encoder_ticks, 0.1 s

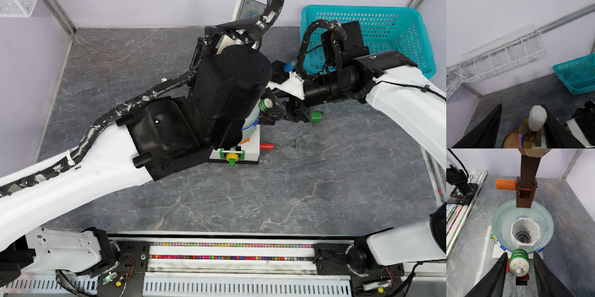R joints 16 94 74 -45 -51 -63, 320 -80 187, 6 83 -56, 100 -3 6, 39. L joints -61 88 84 -16 -57 3, 330 6 358, 98 -4 -20, -11 -93 -34, 60. Camera 5 -2 693, 38 3 -92, 1 -100 -3
2228,3116,2885,1540,1466,1329,39,1359,3052,3007,1864,1399,2081,60

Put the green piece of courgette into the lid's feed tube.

2228,3114,2884,1540,1465,1329,38,1359,3052,3007,1864,1399,2081,60
